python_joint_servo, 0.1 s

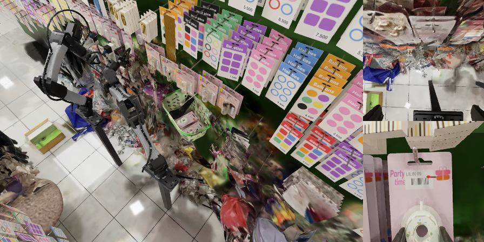R joints 73 133 114 71 62 -50, 302 166 1217, 93 1 37, 1 -100 0, 36. L joints 22 64 91 -91 9 19, 195 362 1111, 47 2 -88, 2 -100 -1, 93. Camera -260 -670 2002, 42 34 -84, 63 -78 0
right.servo_j([1.271, 2.320, 1.996, 1.244, 1.088, -0.867])
right.gripper.move(0.036)
left.servo_j([0.389, 1.109, 1.584, -1.582, 0.160, 0.335])
left.gripper.move(0.093)

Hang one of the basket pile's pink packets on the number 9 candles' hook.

right.servo_j([1.253, 2.342, 2.021, 1.230, 1.054, -0.847])
right.gripper.move(0.029)
